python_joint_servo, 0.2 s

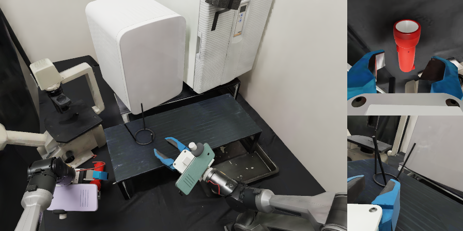R joints 31 55 -3 3 -45 116, 319 -110 192, 91 41 -4, 40 -86 33, 44. L joints -9 90 -70 -5 59 -31, 381 153 63, 35 -14 -93, 36 93 0, 66. Camera -121 37 839, 63 -27 -73, -39 -92 0
right.servo_j([0.545, 0.962, -0.052, 0.047, -0.790, 2.026])
right.gripper.move(0.044)
left.servo_j([-0.166, 1.569, -1.228, -0.084, 1.035, -0.546])
left.gripper.move(0.066)

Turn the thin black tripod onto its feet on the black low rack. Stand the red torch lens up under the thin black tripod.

right.servo_j([0.530, 1.106, -0.091, 0.023, -0.893, 2.039])
right.gripper.move(0.043)
left.servo_j([-0.170, 1.598, -1.199, -0.087, 0.977, -0.543])
left.gripper.move(0.065)
